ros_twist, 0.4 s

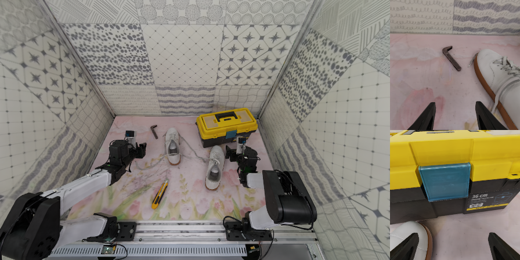R 394 -302 102, 93 8 -36, 8 -100 -2, 91. L 383 240 144, 87 -10 -49, -8 -99 7, 52. Camera -43 -61 800, 63 -1 -78, 0 -100 1

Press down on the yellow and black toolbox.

right_twist: {linear: {x: 0.005, y: -0.004, z: 0.019}, angular: {x: 0.01, y: -0.10, z: 0.12}}
right_gripper: {position: 0.091}
left_twist: {linear: {x: -0.023, y: -0.128, z: 0.049}, angular: {x: 0.01, y: -0.08, z: -0.14}}
left_gripper: {position: 0.035}
